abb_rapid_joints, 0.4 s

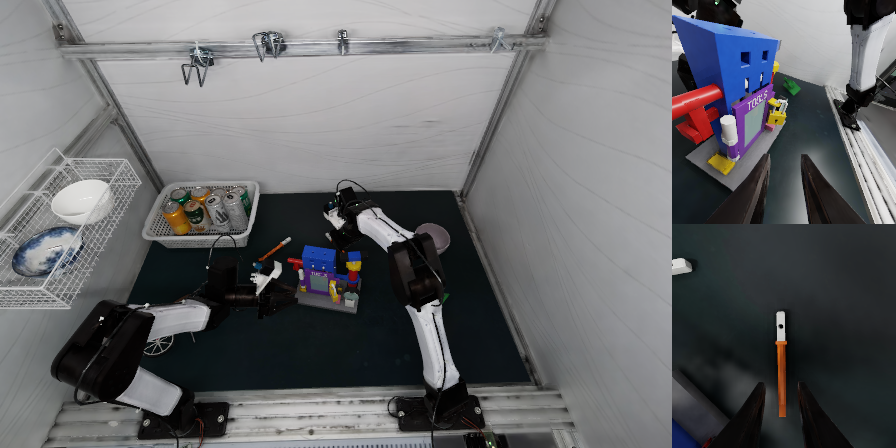R joints 22 132 109 -44 -6 -11, 492 -84 48, 32 24 -92, 57 -82 -1, 32. L joints -22 88 30 28 59 11, 259 52 125, 11 -96 -25, -95 -17 25, 30. Camera -138 -58 879, 65 -1 -76, -2 -100 -1
T_ROB_R: MoveAbsJ [21.7,131.9,109.0,-44.1,-6.1,-11.1], vmax, fine, tool0;
T_ROB_R: g_MoveTo 32.2;
T_ROB_L: MoveAbsJ [-21.6,88.1,30.4,28.5,59.0,11.2], vmax, fine, tool0;
T_ROB_L: g_MoveTo 30.3;

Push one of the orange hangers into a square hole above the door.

T_ROB_R: MoveAbsJ [21.9,132.6,109.7,-43.0,-5.6,-11.1], vmax, fine, tool0;
T_ROB_R: g_MoveTo 31.7;
T_ROB_L: MoveAbsJ [-21.7,87.9,30.3,28.4,58.7,10.8], vmax, fine, tool0;
T_ROB_L: g_MoveTo 29.6;
